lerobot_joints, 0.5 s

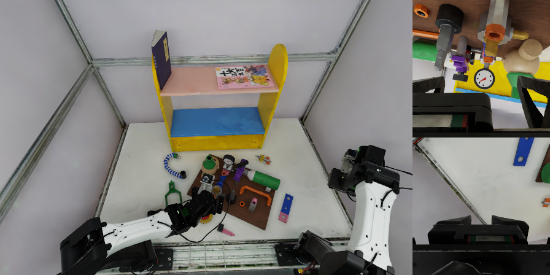R joints -32 61 68 -73 0 -4, 189 -425 220, 36 -23 -91, 48 87 -3, 32. L joints -62 70 32 1 -24 -29, 215 34 128, 70 -46 -54, 44 88 -17, 87. Camera -118 62 877, 65 -1 -76, -3 -100 -2
{"right_j1.pos": -31.6, "right_j2.pos": 60.7, "right_j3.pos": 68.5, "right_j4.pos": -73.0, "right_j5.pos": 0.3, "right_j6.pos": -4.0, "right_grip.pos": 35, "left_j1.pos": -62.2, "left_j2.pos": 69.6, "left_j3.pos": 31.9, "left_j4.pos": 0.6, "left_j5.pos": -23.5, "left_j6.pos": -29.2, "left_grip.pos": 94}

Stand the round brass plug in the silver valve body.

{"right_j1.pos": -31.6, "right_j2.pos": 60.7, "right_j3.pos": 68.5, "right_j4.pos": -73.0, "right_j5.pos": 0.3, "right_j6.pos": -4.0, "right_grip.pos": 35, "left_j1.pos": -49.1, "left_j2.pos": 79.9, "left_j3.pos": 59.4, "left_j4.pos": -51.9, "left_j5.pos": 1.0, "left_j6.pos": -62.8, "left_grip.pos": 94}
